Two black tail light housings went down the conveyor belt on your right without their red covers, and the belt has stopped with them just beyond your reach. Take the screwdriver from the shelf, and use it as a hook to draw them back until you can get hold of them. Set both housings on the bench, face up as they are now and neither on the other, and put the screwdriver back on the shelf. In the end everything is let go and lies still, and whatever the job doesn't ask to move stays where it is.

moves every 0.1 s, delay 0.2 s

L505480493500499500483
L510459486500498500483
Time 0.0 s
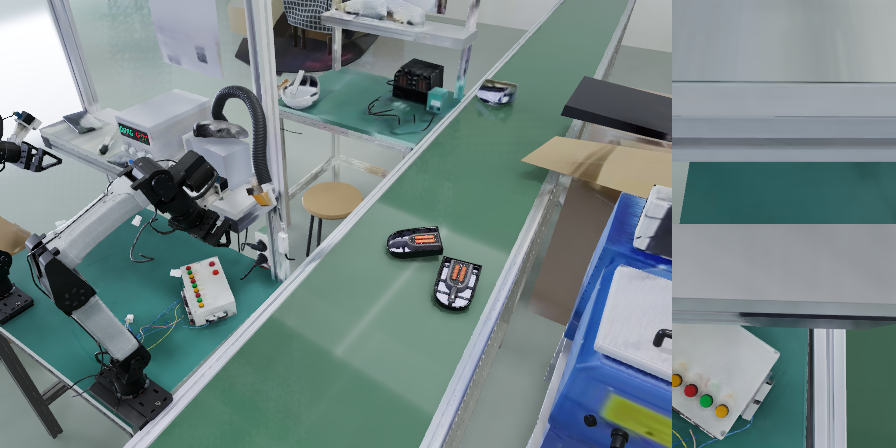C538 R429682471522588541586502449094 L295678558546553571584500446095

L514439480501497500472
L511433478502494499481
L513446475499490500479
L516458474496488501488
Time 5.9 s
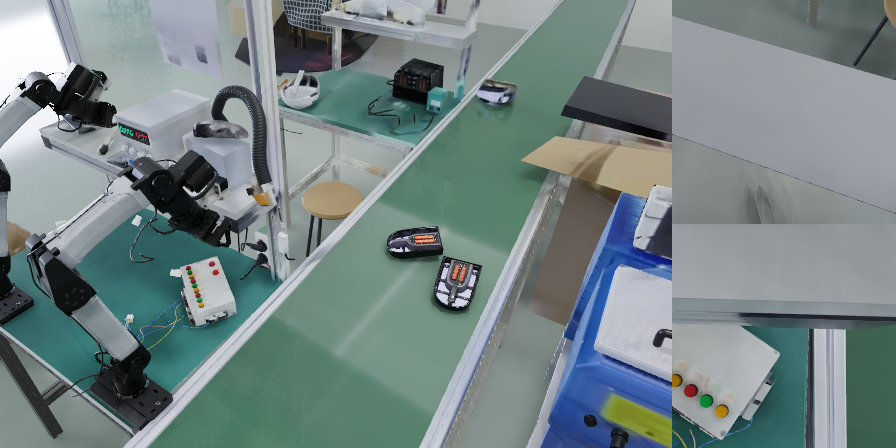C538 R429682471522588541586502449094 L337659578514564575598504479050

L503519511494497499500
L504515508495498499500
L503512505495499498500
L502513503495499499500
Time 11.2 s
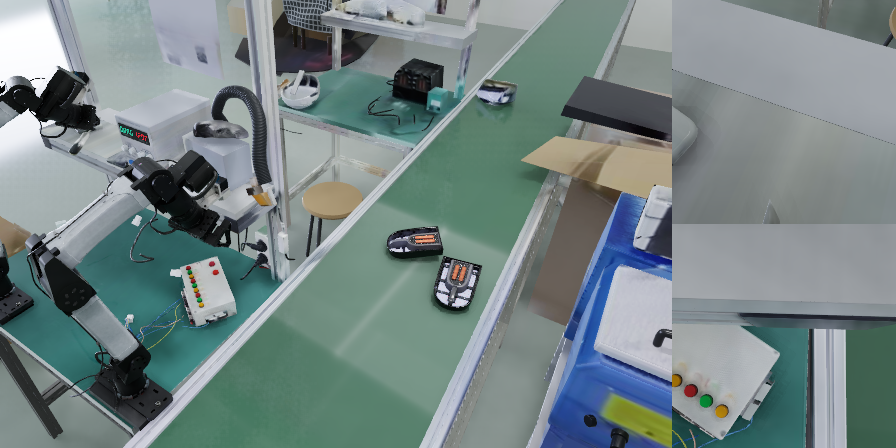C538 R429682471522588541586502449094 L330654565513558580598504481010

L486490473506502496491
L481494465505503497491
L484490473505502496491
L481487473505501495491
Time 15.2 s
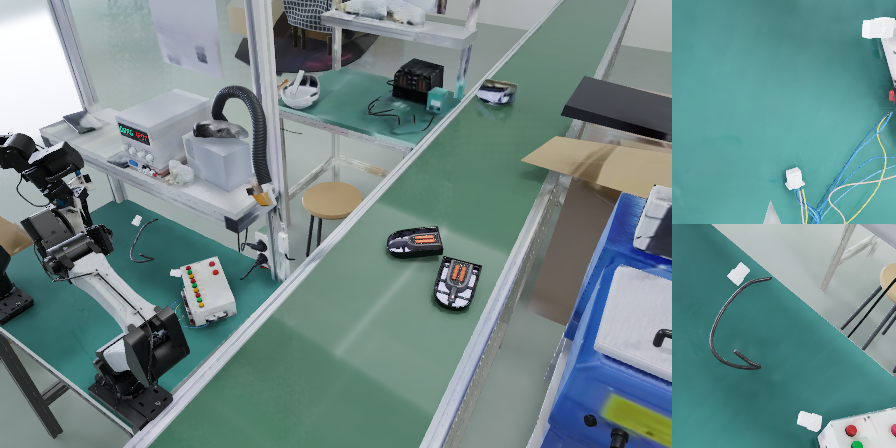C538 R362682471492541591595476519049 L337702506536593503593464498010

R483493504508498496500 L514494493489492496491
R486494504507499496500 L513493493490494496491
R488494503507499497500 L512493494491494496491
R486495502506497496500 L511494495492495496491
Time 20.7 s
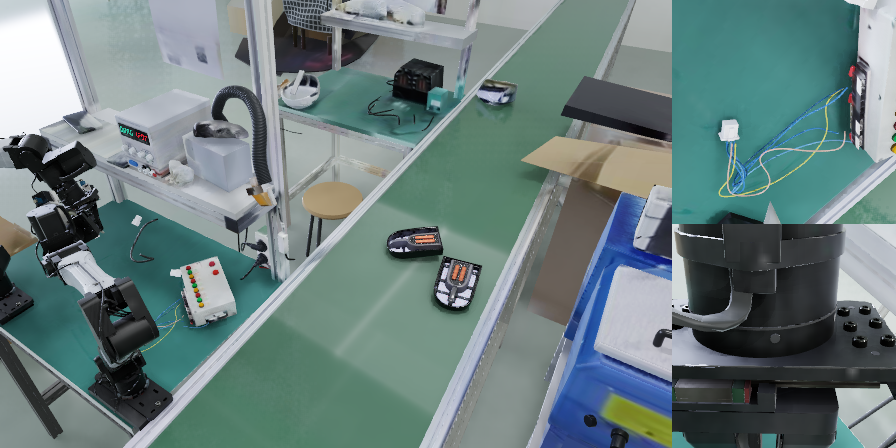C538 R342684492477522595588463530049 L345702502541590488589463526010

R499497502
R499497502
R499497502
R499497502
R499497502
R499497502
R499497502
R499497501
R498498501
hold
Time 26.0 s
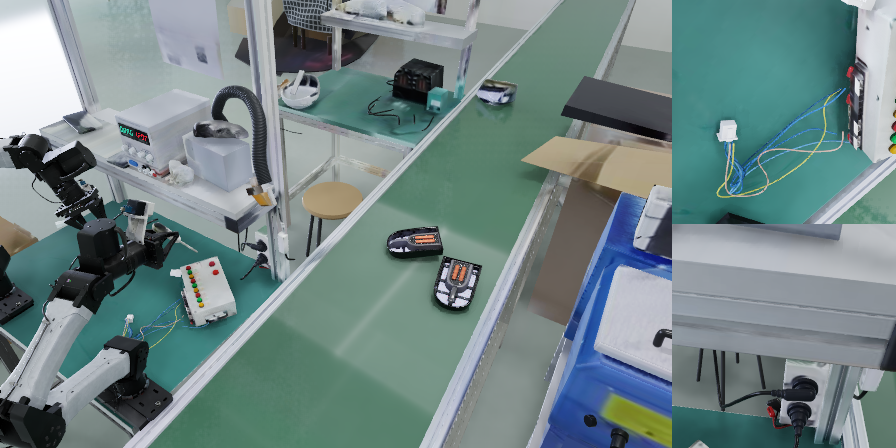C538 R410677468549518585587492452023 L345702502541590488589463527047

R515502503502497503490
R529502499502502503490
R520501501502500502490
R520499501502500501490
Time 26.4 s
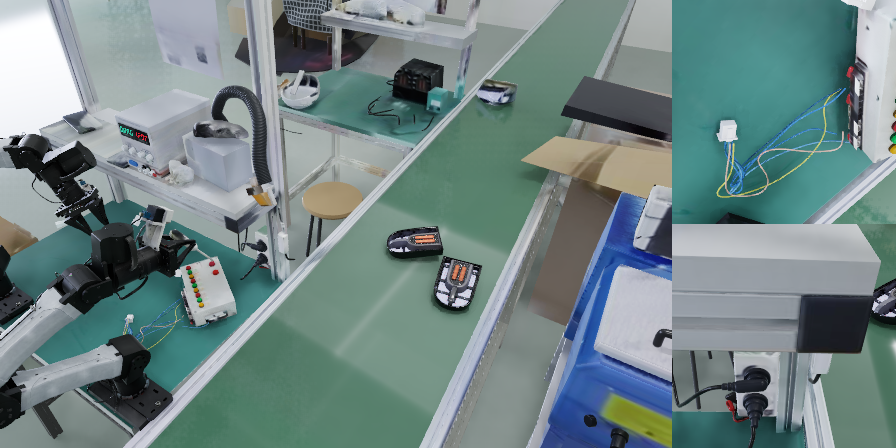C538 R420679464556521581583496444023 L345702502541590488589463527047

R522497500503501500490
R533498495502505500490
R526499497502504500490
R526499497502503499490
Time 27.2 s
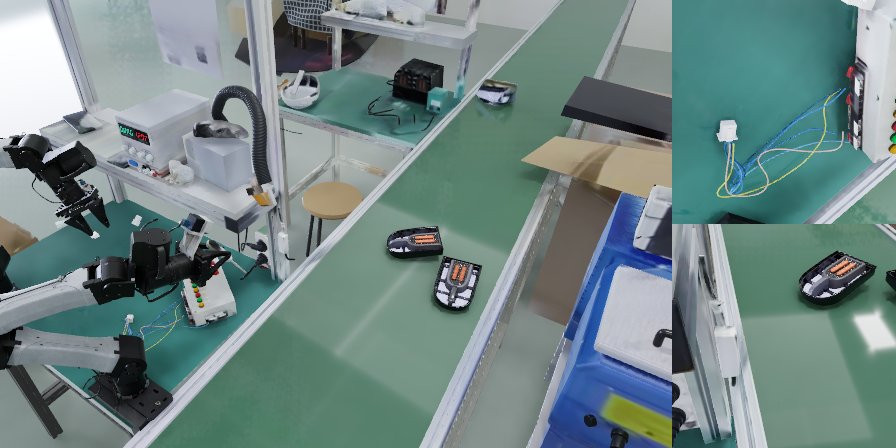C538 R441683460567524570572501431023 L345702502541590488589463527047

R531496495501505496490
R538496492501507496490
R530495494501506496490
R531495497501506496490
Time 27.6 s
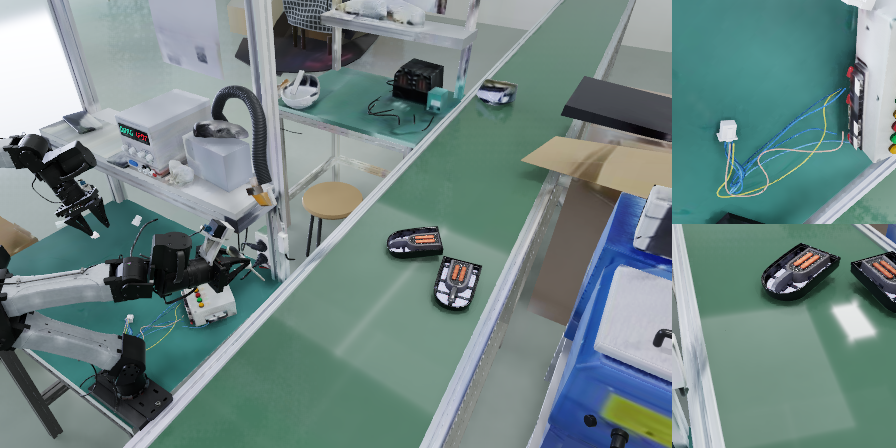C538 R452686457572526565567502425023 L345702502541590488589463527047

R534492497501507495490
R543491496501509494490
R535489495501508494490
R536485498502508493490
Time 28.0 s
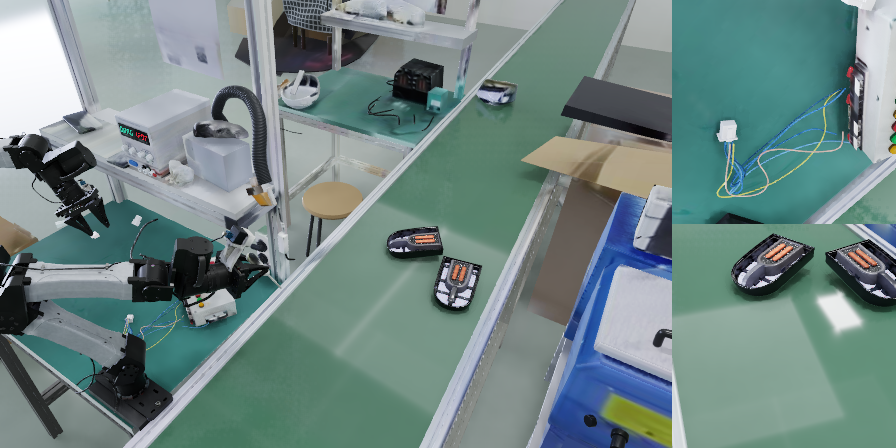C538 R462692457574529560563503422024 L345702502541590488589463527047

R539481499503508492490
R547484501503508493490
R537486501502507494490
R536486503503507494490
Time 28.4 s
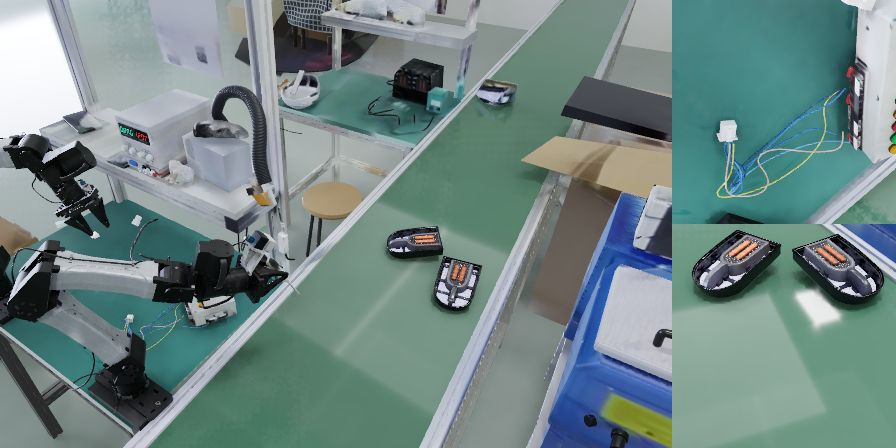C538 R474695456578530555557501418024 L345702502541590488589463527047

R538485506503507493490
R545488509503507493490
R535489508503505494490
R534489511503505495490
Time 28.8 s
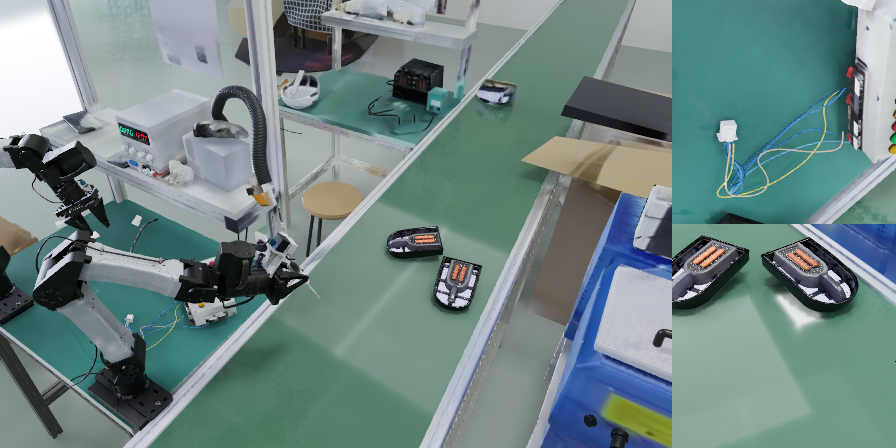C538 R485698457582529549552501414024 L345702502541590488589463527047

R536487513503504494490
R544489517503505494490
R533491513503504495490
R533494513503504496490
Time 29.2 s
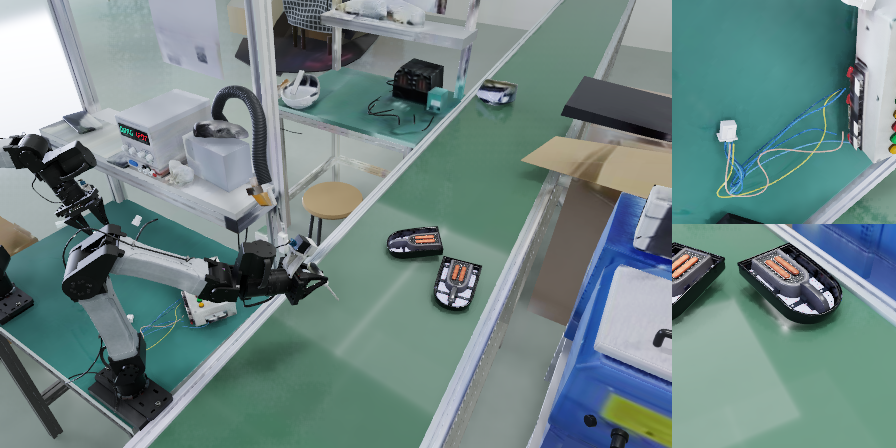C538 R497701459584529546548500412024 L345702502541590488589463527047

R535492514503504496490
R544493517503505495490
R533494515502504496490
R532497514502504497490
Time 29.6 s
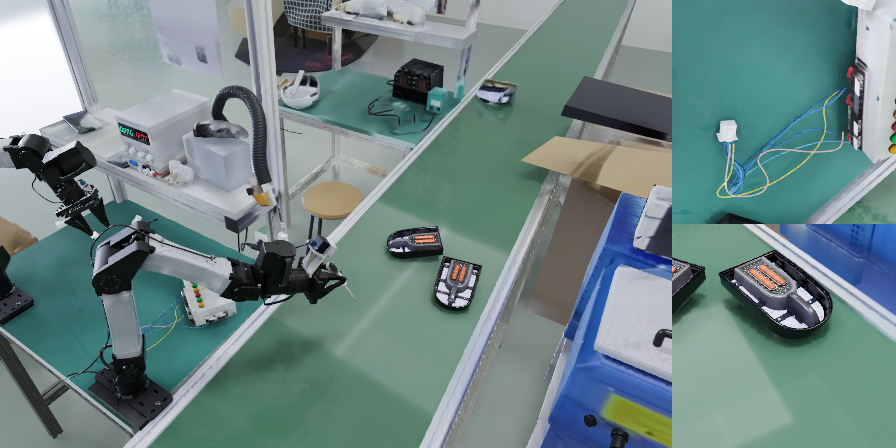C538 R508703462586528543545500411024 L345702502541590488589463527047

R535496515502505497490
R541496517503505496490
R532498515503504497490
R526500513502504498490
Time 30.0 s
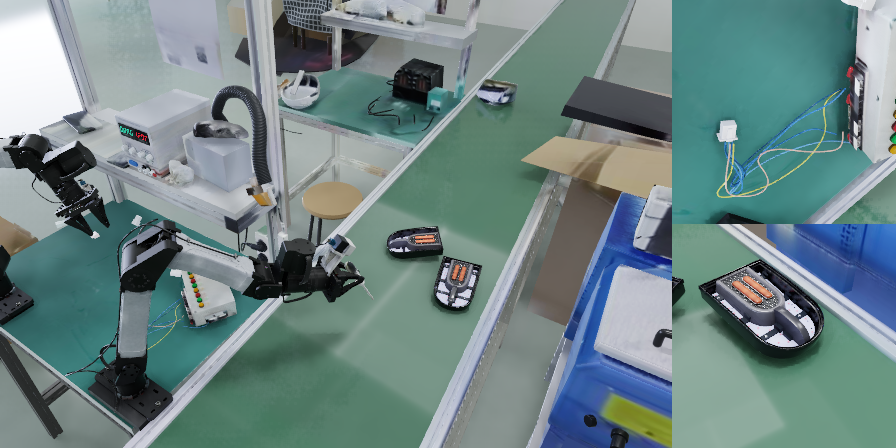C538 R519706466588527540542499409024 L345702502541590488589463527047

R523497511502504498490
R524494512502503497490
R520496511502503498490
R516499510502502499490
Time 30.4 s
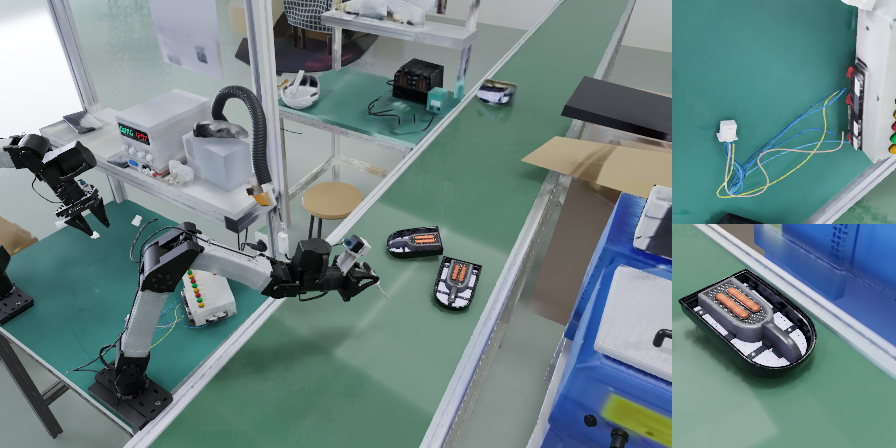C538 R527708469589526537539499408024 L345702502541590488589463527047

R513499510
R511498510
R511498510502502500490
R510499510
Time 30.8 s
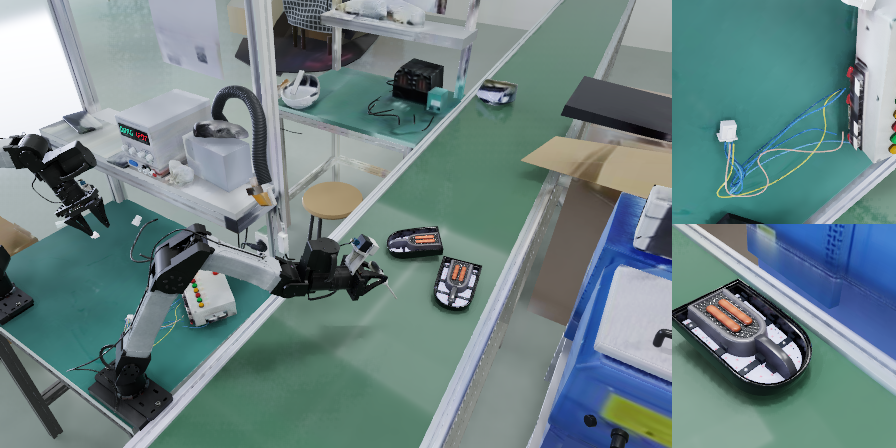C538 R532709470590525536537499407024 L345702502541590488589463527047

R510500510
R507501509
R505501507
R503499506
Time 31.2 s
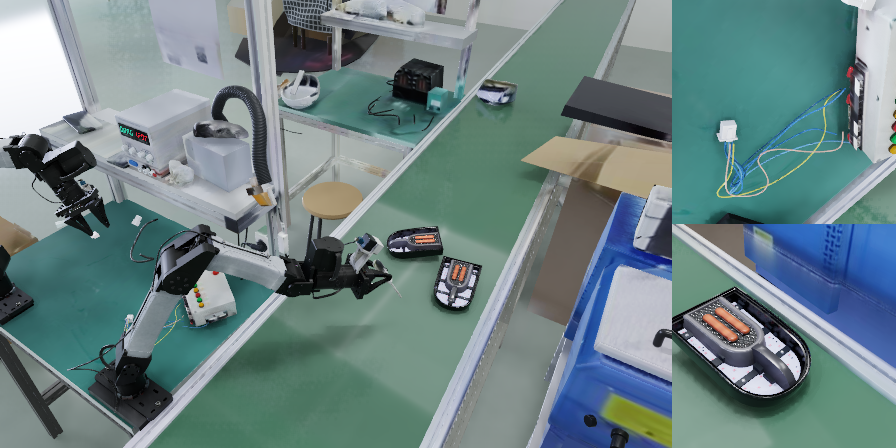C538 R535709471590524535536499407024 L345702502541590488589463527047

R503498507
R503498507
R503498507
R502499506
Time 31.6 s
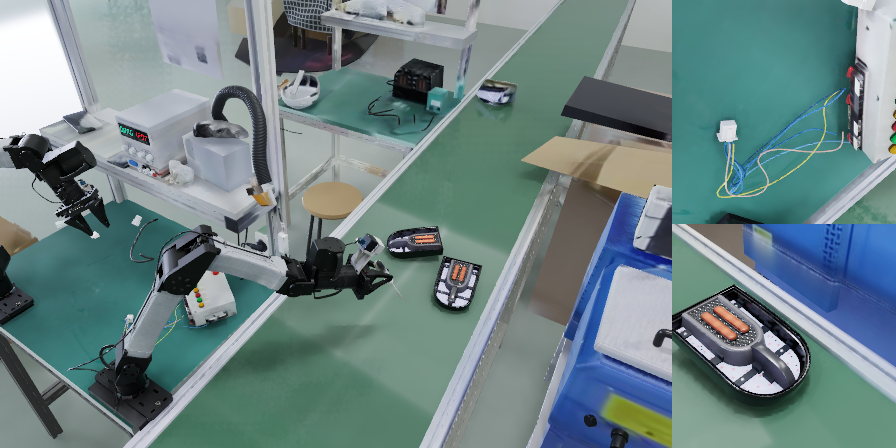C538 R535709471590525535536499407024 L345702502541590488589463527047

R502499507
R501499506
R501499505
R501499504
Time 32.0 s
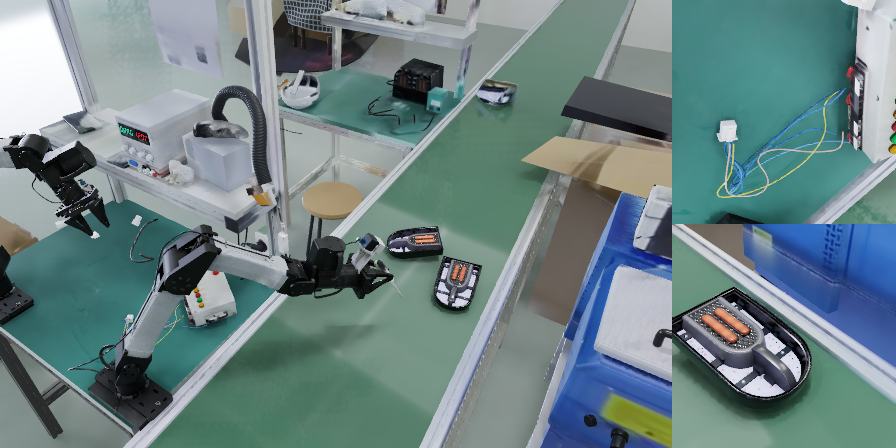C538 R535709471591525535536499407024 L345702502541590488589463527047

R502499504
R501499504
R501500503
R501500503
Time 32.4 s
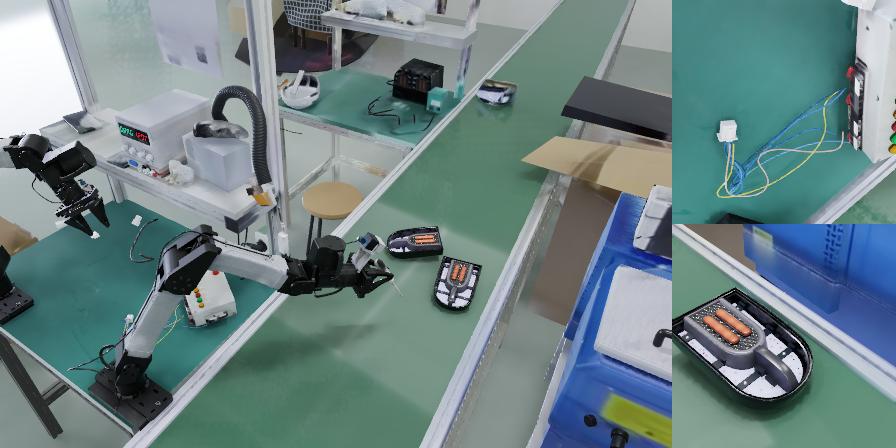C538 R535709472591525535536500407024 L345702502541590488589463527047

R500500503
R500500503
R500499503
R500499503
R500499503
R500499503
R500499503
R501499503
R501499502
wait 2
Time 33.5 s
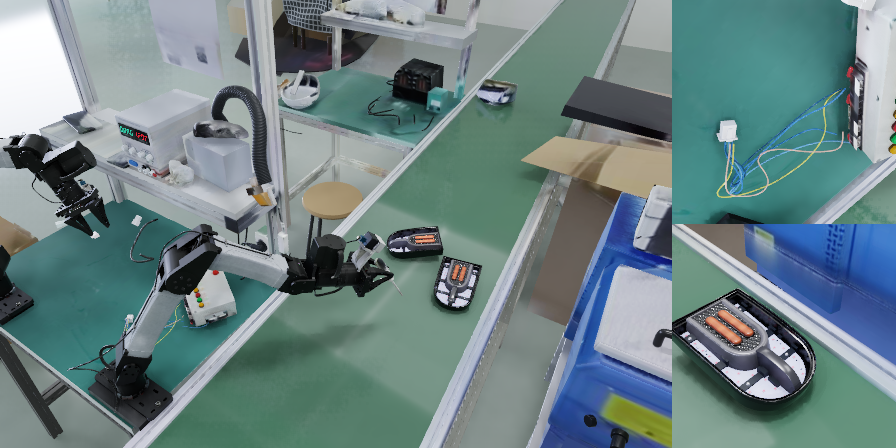C538 R535709473591525535536500407024 L345702502541590488589463527047

hold
R513506506500500498490
R526510513501500497490
R532513517502500496490
R533515519502499495490
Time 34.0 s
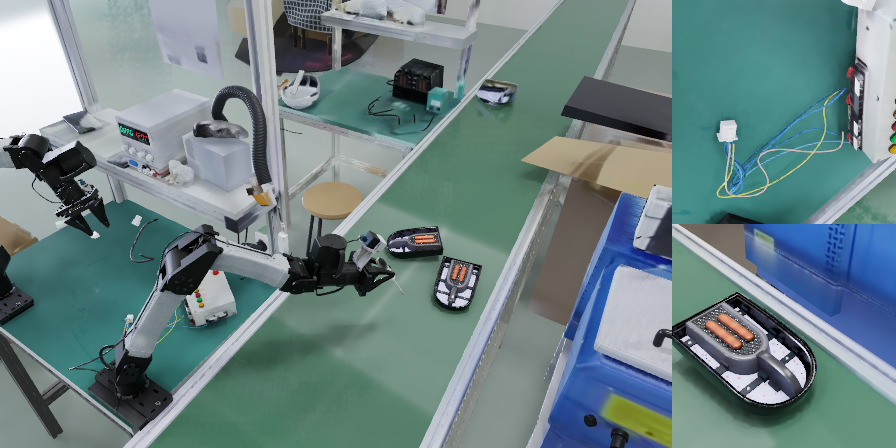C538 R538709473591524535536500407024 L345702502541590488589463527047

R533511519502499494490
R533504518503499493490
R534504517503499492490
R534507518502499493490
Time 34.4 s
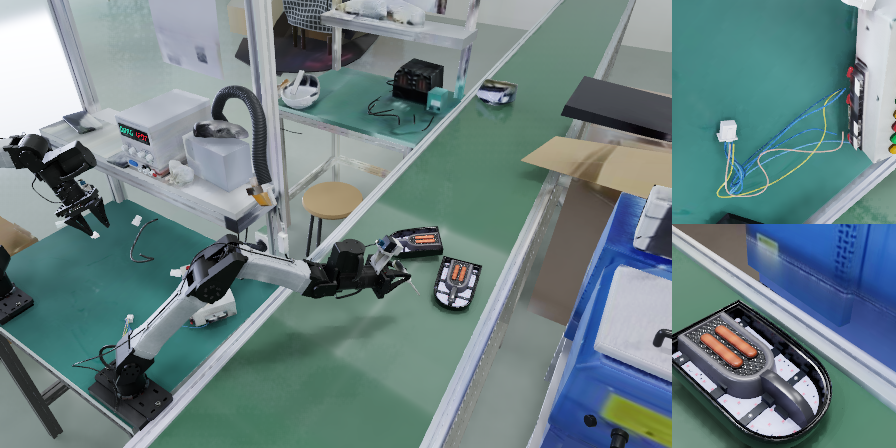C538 R549716480591521535536500407024 L345702502541590488589463527047

R530510516502499495490
R522520513
R515527510
R510528506
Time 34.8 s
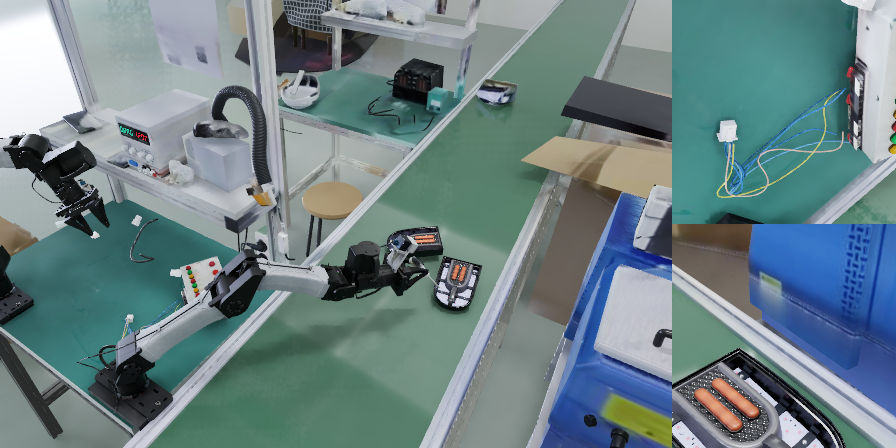C538 R561718485592511537537500407024 L345702502541590488589463527047

R506528504
R504526502498500503490
R504523502
R504521502
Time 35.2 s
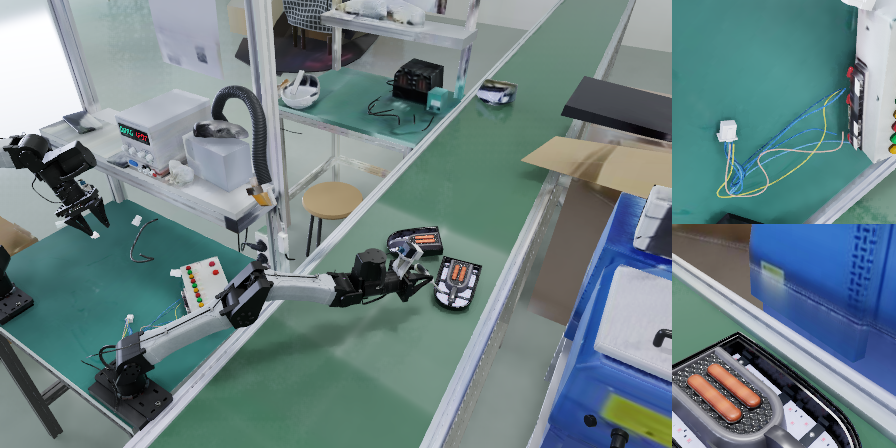C538 R564726487592512537537500407024 L345702502541590488589463527047

R504522502499499502490
R500515498497500506490
R496512495495500512490
R491511489493500517490
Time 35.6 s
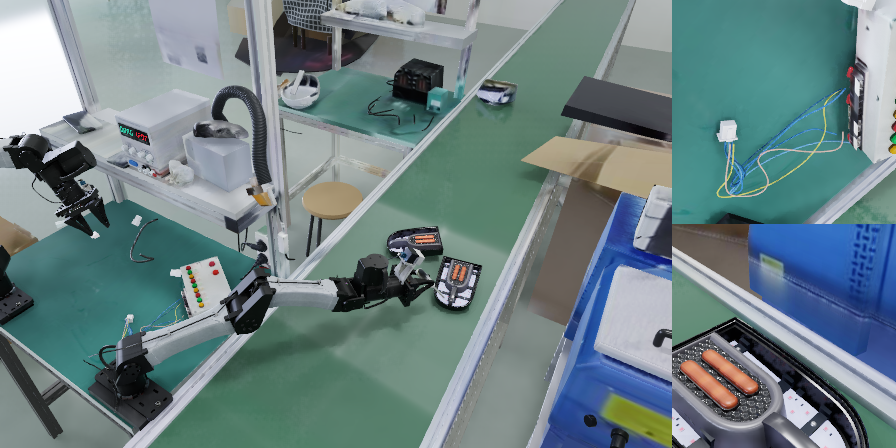C538 R566730488592512537537500407024 L345702502541590488589463527047

R487509485491501522490
R483508479490501526490
R480507477490502527490
R476508471490502527490
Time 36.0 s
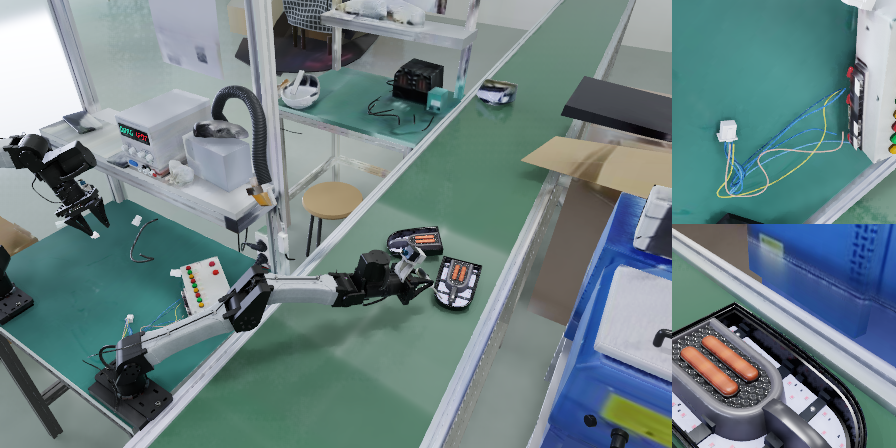C538 R565729487591521536537500407024 L345702502541590488589463527047

R473508465490503527490
R470510458491504527490
R467511455491504526490
R463512454492505524490
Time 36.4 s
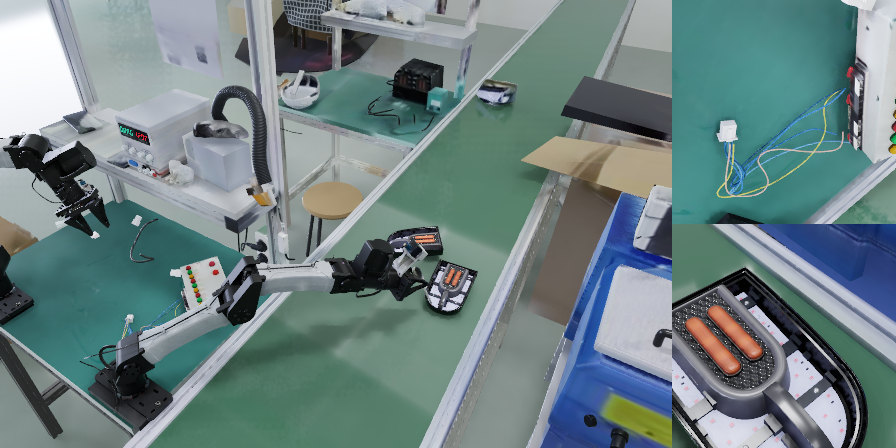C538 R560728483586540533536501407024 L345702502541590488589463527047

R461512454492505522490
R459512454493505521490
R459512453493505521490
R458513452493506521490
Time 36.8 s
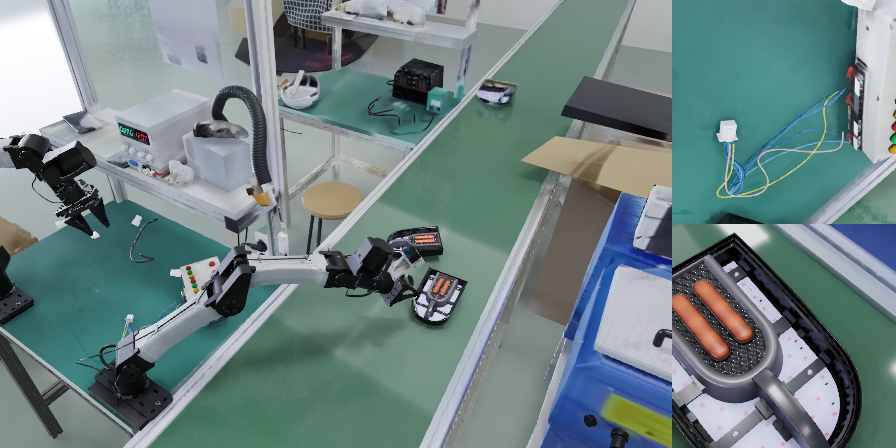C538 R552728474579555528533502406024 L345702502541590488589463527047

R457514451493506521490
R455514451492506522490
R454515450492506522490
R463508460493504518490
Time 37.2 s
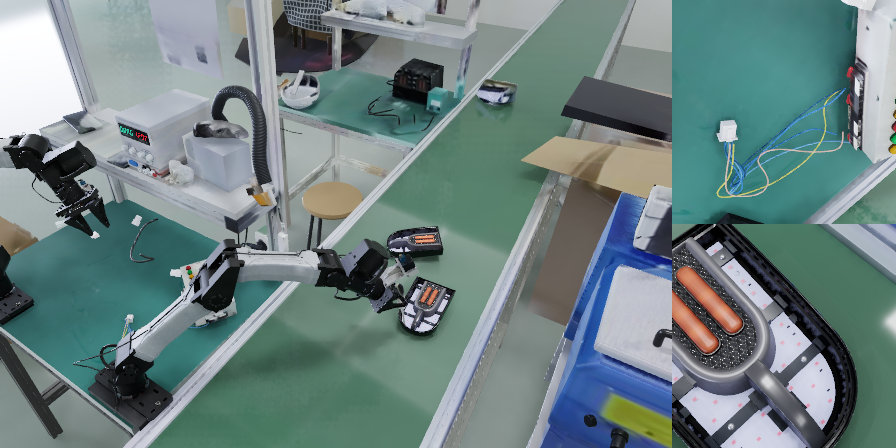C538 R544728465572565524529503404024 L345702502541590488589463527047

R471501471494503515490
R475486479495502510490
R476470482496501505490
R473450482498501498490
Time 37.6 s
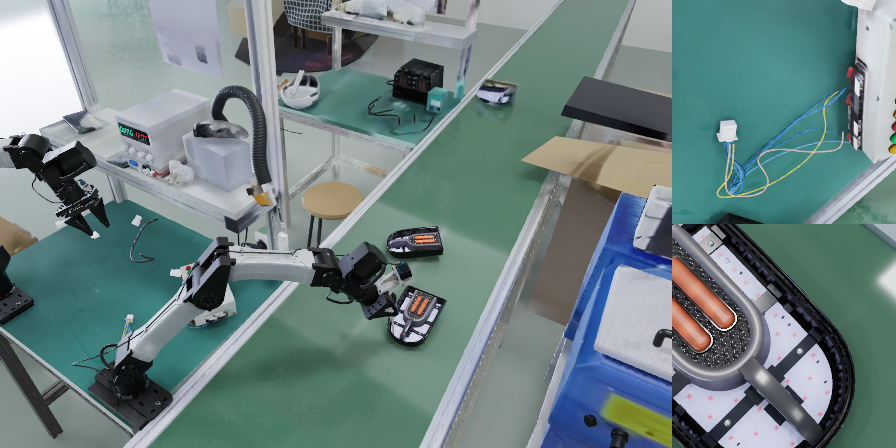C538 R538728457566573519525503403024 L345702502541590488589463527047

R470431481500501492490
R472435497502498488490
R479446515504495484490
R487465525504493485490
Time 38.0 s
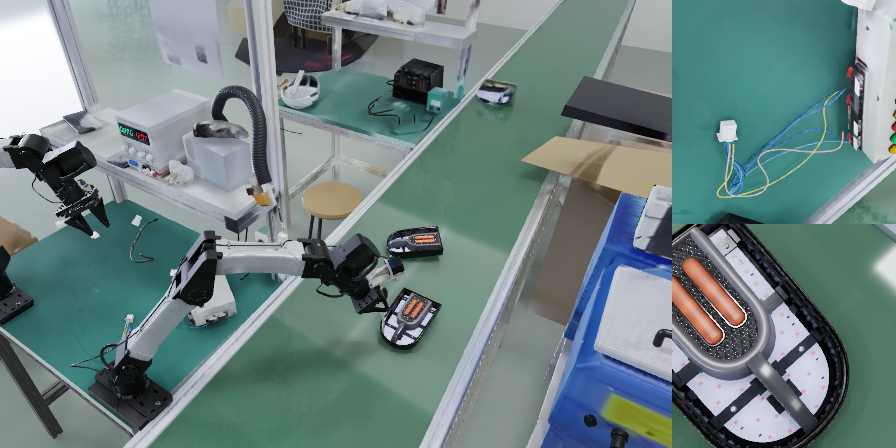C538 R531719455565574518525502403024 L345702502541590488589463527047

R489483537504491487490
R491487543505489487490
R491483543506489486490
R493475543507489484490
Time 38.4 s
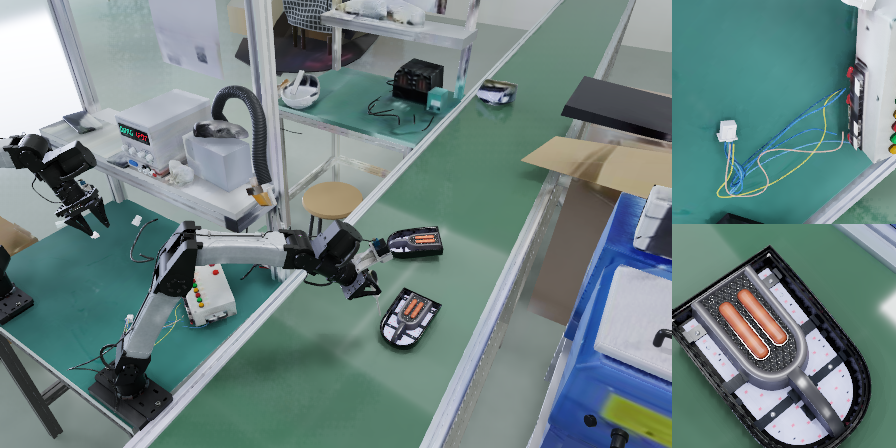C538 R526713462571566524530502405024 L345702502541590488589463527047

R494469545508489482490
R493467545509489482490
R492469546509488482490
R491470546509488483490
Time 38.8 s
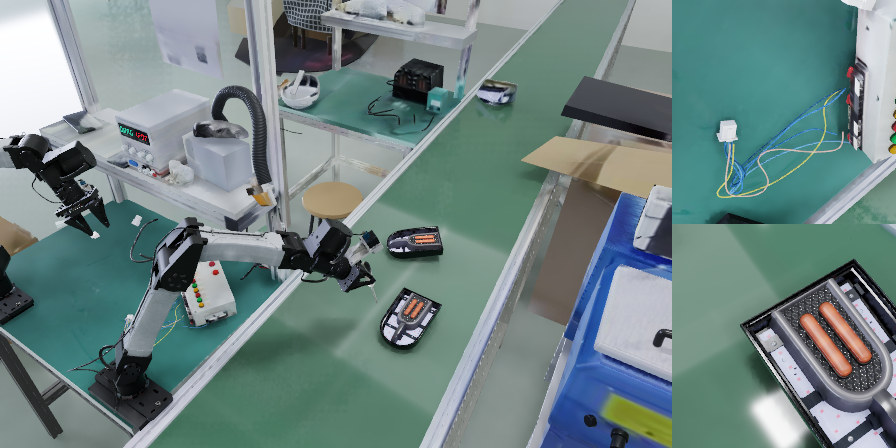C538 R524716476574559533539503408024 L345702502541590488589463527047

R492471544509488483490
R492475545508488484490
R492481544507488485490
R492488542506489486490
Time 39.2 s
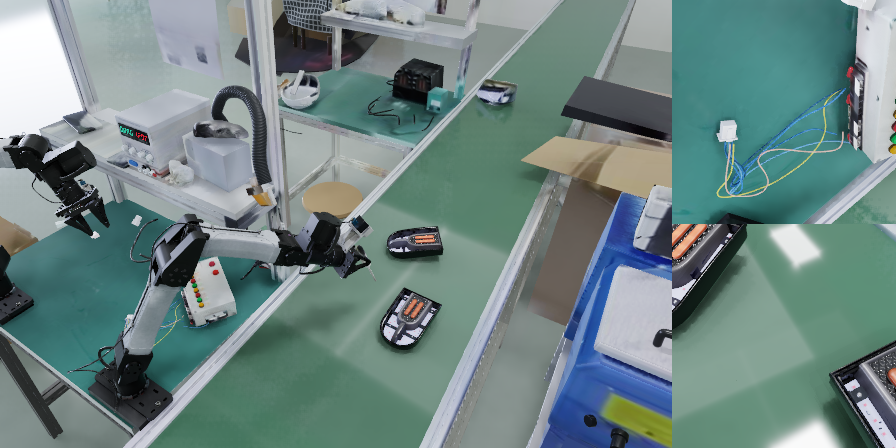C538 R521713491576547545549504413024 L345702502541590488589463527047

R494497530504491490490
R495505525503492492490
R496506520502493494490
R496504519502494494490
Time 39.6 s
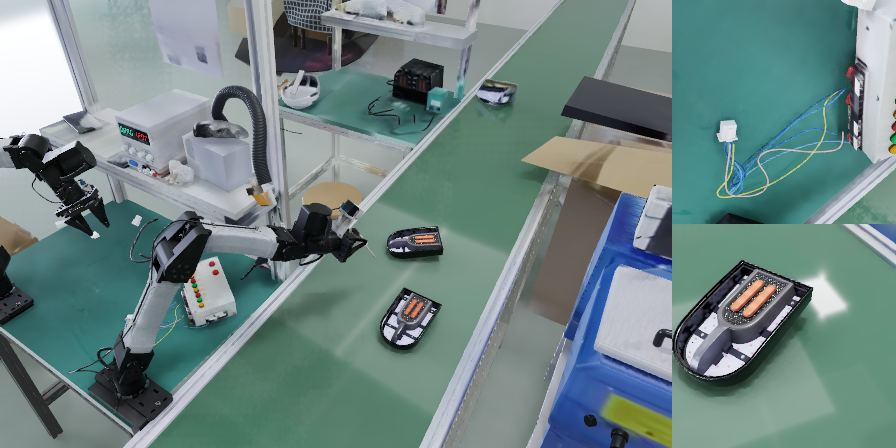C538 R519708503576535554557503418024 L345702502541590488589463527047

R494502519502494494490
R494500518502494494490
R495500515501494495490
R496501512501495495490
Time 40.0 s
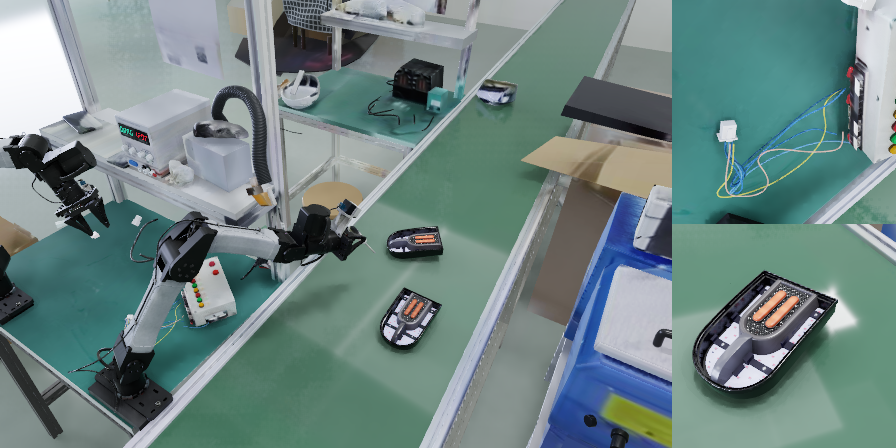C538 R519709509576530558560503420024 L345702502541590488589463527047

R496501511501495496490
R496500511501495496490
R496499512501495496490
R497498509500496496490
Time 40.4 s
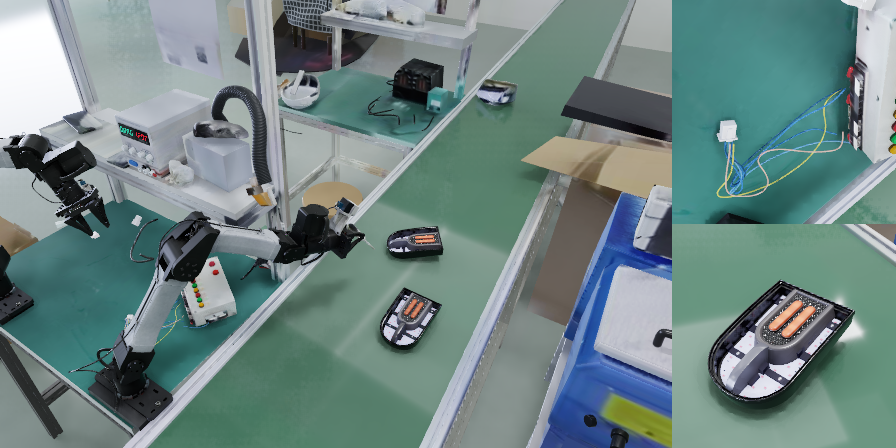C538 R518710512575528560562502422024 L345702502541590488589463527047

R498497506500497496490
R498496504500497496490
R499494503501497496490
R499495503501497497490
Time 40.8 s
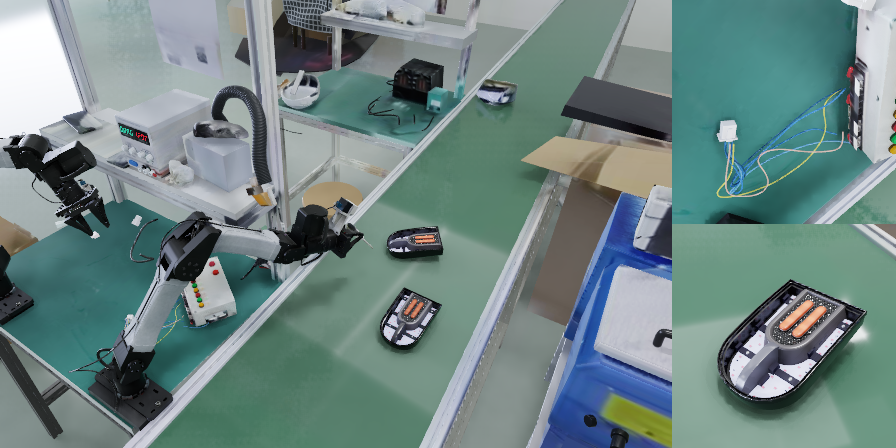C538 R517711513574527561563502423024 L345702502541590488589463527047

R499496503500497497490
R498497503500497498490
R499497502500498498490
R499497502500498498490
R499497502500498498490
R499497502500498498490
R499497502500498498490
R499497502500498498490
R499497502
R499498501
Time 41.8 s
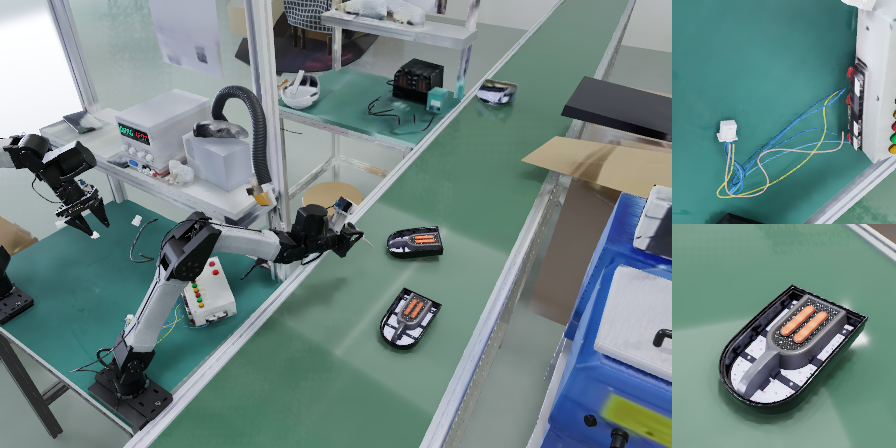C538 R517710514574526562564501423024 L345702502541590488589463527047

hold
hold
hold
hold
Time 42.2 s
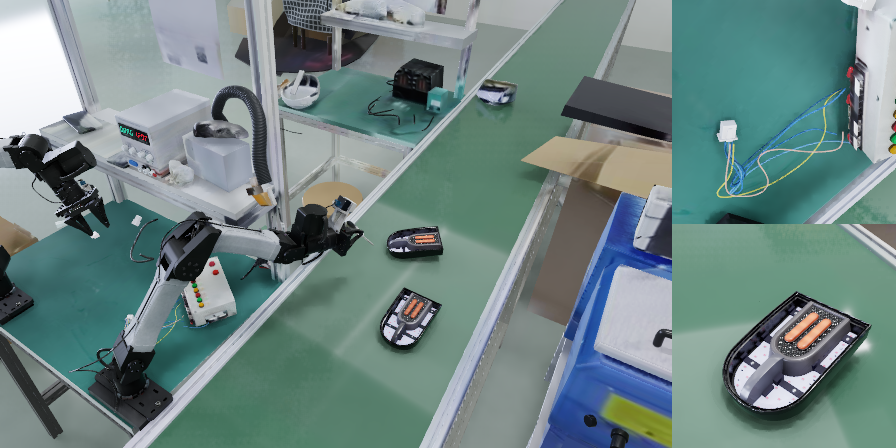C538 R517709514574525563565500424024 L345702502541590488589463527047

hold
hold
R500502499
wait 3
R510508508
R521513517501500500490
R530518525501499499490
R521515519
R519514519
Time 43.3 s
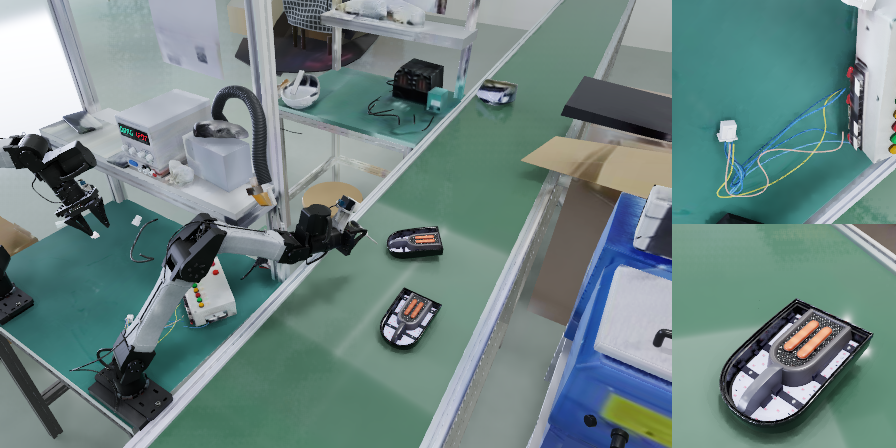C538 R521711517574523563565500424024 L345702502541590488589463527047

R521511522500499500490
R528509528
R518513520
R515526517498500503490
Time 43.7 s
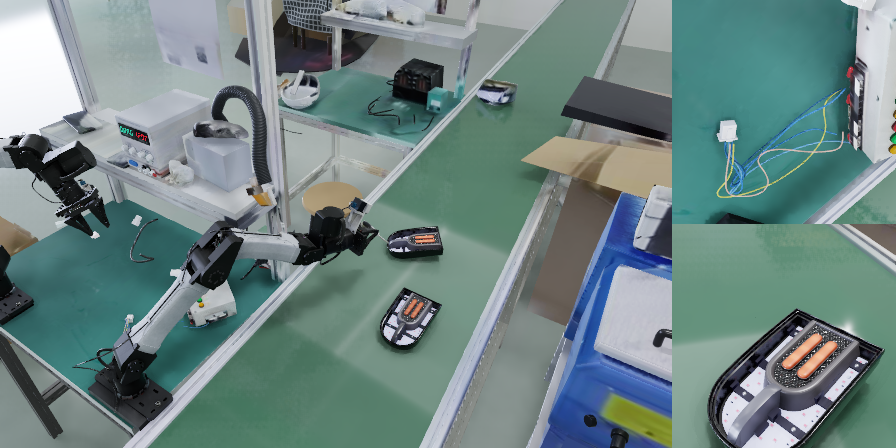C538 R530714524574520564566500424024 L345702502541590488589463527047

R516532517498500504490
R514523514499500503490
R508527508497500504490
R502528504496500506490
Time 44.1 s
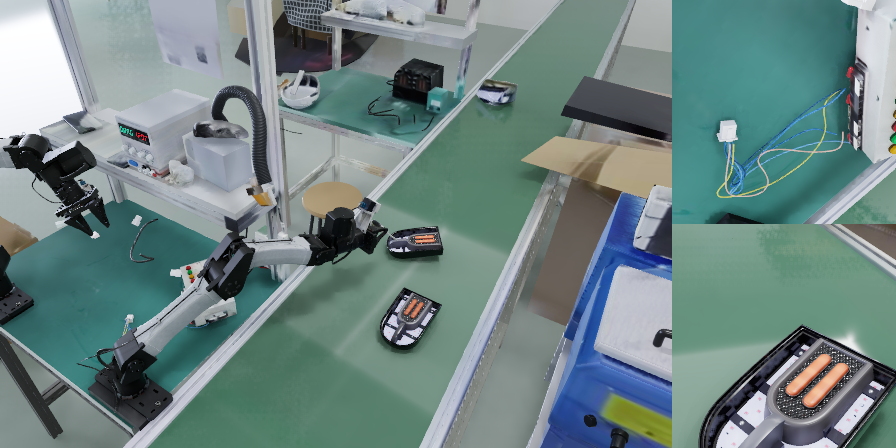C538 R537719530574518565566499425024 L345702502541590488589463527047

R503523505498500504490
R503524505498500503490
R503527504498500503490
R502529504498500504490
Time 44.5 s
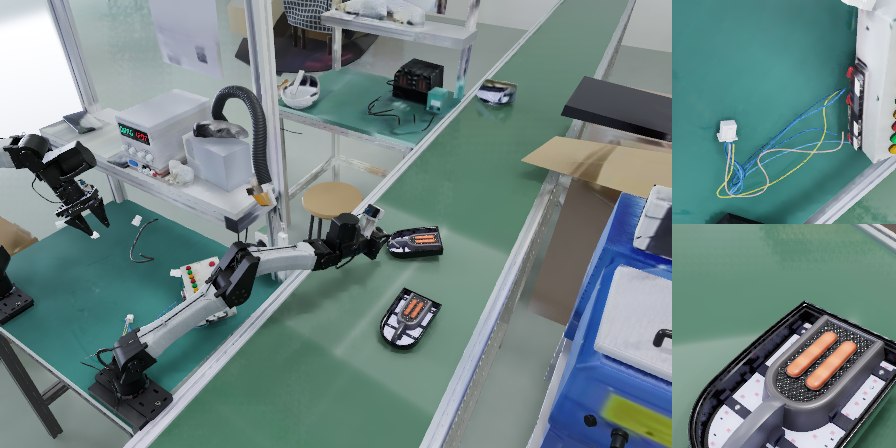C538 R539727532573521565566500425024 L345702502541590488589463527047

R499519500496500506490
R495511494493501508490
R492508488490502512490
R489506483488502515490
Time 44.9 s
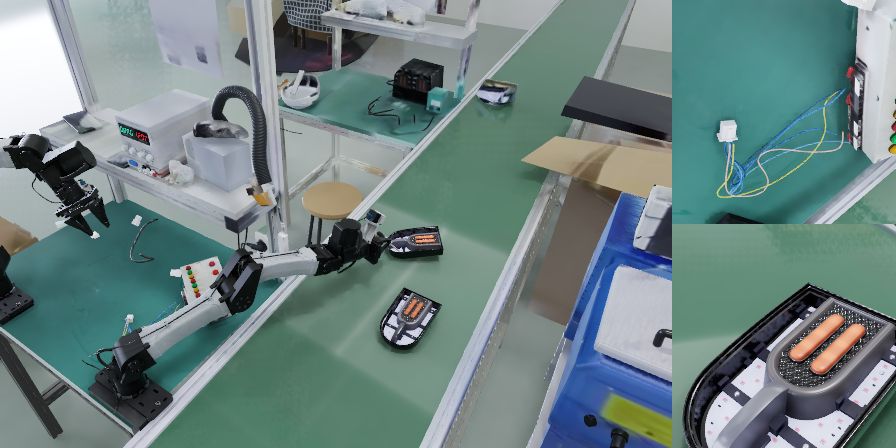C538 R540732533573522565567500425024 L345702502541590488589463527047

R487504478486502518490
R486503474484503519490
R482502470483504520490
R480503464483505521490
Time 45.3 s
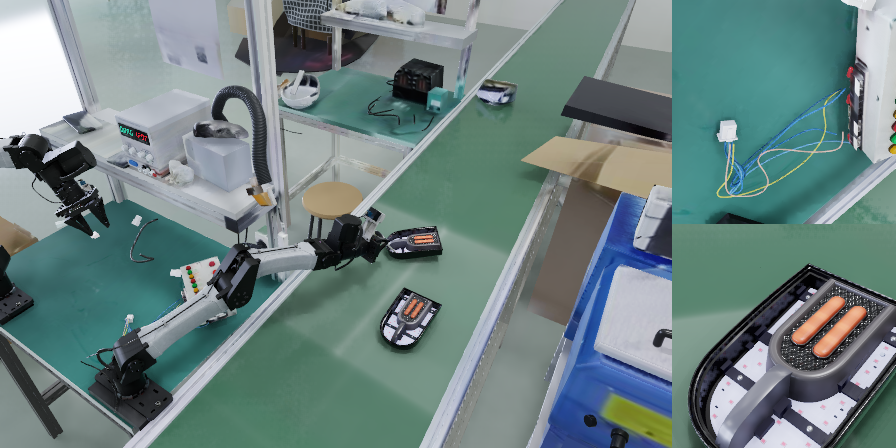C538 R537731532570531564567500426024 L345702502541590488589463527047

R478503458483506521490
R477504454483507521490
R474506450485507518490
R472509448487508515490
